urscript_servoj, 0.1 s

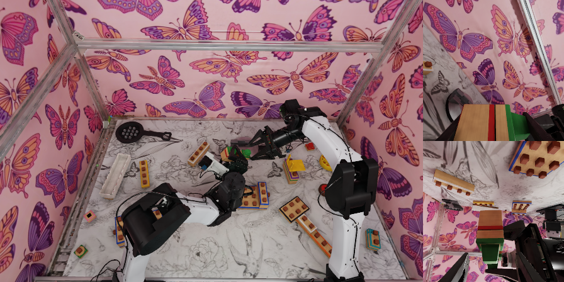R joints 11 124 116 -72 -52 96, 410 -81 192, -7 80 -60, -98 -15 -9, 53. L joints -53 112 57 57 -53 -60, 399 -1 195, 100 0 0, 0 -50 87, 63. Camera -116 71 879, 64 -1 -77, 0 -100 1
servoj([0.1976, 2.1632, 2.0188, -1.2553, -0.9141, 1.6806]) # right
rq_move(111) # right
servoj([-0.9330, 1.9577, 0.9862, 0.9875, -0.9252, -1.0426]) # left
rq_move(84) # left

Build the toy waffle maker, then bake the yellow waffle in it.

servoj([0.2572, 2.1922, 2.0075, -1.1821, -0.8986, 1.7087]) # right
rq_move(123) # left
